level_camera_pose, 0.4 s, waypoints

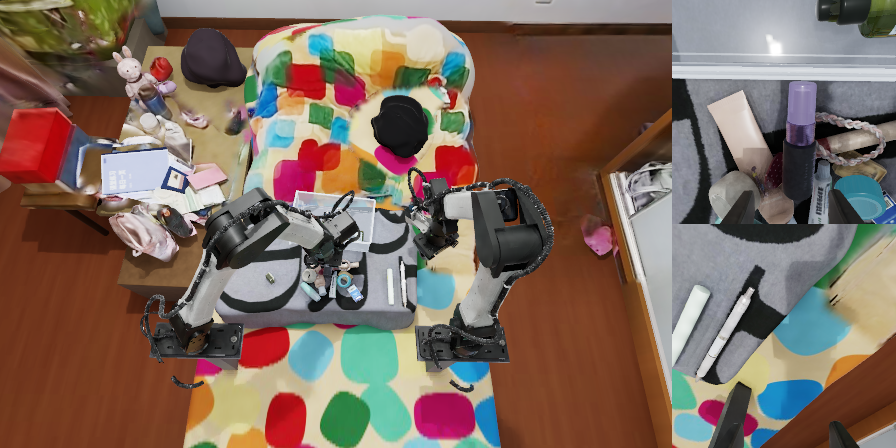R 253 999 441, 0 100 -2, 83 1 56, 46. L -36 1055 443, 3 98 20, 99 -1 -12, 40. Camera 1132, 0 88 47, 100 1 0
R563750360500600498583501556046 L491764361503598520599499488040

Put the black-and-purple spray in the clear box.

R563750360500600499583500556046 L492764362502597524599501487040
